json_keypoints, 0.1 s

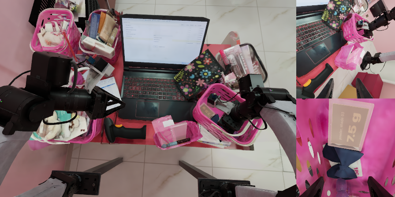R 275 -299 77, -11 10 -99, 78 -61 -15, 72. L 282 95 286, 13 -76 -64, -50 -60 62, 38. Camera 170 -7 735, 28 3 -96, 4 -100 -2
{"right": {"points": [288.7, -311.4, 196.0, 239.3, -271.1, 84.4, 310.8, -327.7, 70.4]}, "left": {"points": [266.7, 186.5, 362.8, 267.5, 77.9, 304.0, 296.4, 112.8, 268.4]}}

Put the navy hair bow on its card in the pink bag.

{"right": {"points": [289.9, -309.0, 177.3, 240.6, -270.7, 64.8, 312.5, -327.5, 52.0]}, "left": {"points": [266.7, 186.5, 362.6, 267.3, 77.8, 304.0, 296.5, 113.0, 267.9]}}
